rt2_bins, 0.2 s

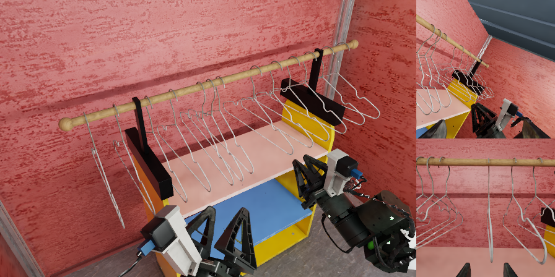R 375 -74 507, 93 3 37, 2 -100 2, 29. L 270 188 587, 56 -74 37, -79 -35 51, 70. Camera -2 351 952, 73 -37 -57, -47 -88 -3

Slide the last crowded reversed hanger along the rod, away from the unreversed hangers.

0 121 162 127 131 128 120 176 128 128 128 128 128 128 62
